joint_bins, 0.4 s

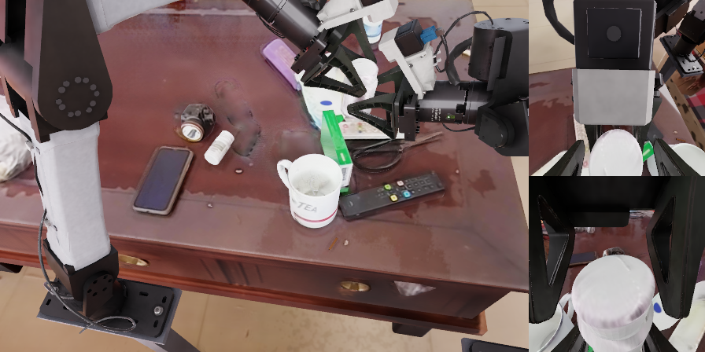R joints 22 94 43 28 -53 -18, 320 -35 155, 21 95 -23, 98 -22 -2, 45. L joints -31 114 103 -56 50 58, 317 -34 203, -18 -79 -59, -98 20 4, 63. Camera -109 -10 554, 55 18 -81, 19 -98 -9

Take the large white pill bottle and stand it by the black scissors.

111 117 120 116 114 117 79 149 116 133 91 130 148 176
